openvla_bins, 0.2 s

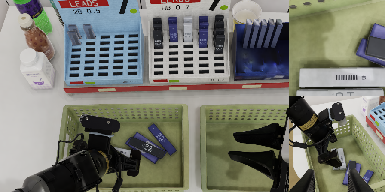R 152 79 613, -84 -5 54, 34 -83 45, 25. L -72 131 874, 18 1 98, 97 15 -18, 98. Camera 879, -10 -45 -89

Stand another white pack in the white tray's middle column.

128 128 128 128 128 128 63 129 129 136 128 128 129 255
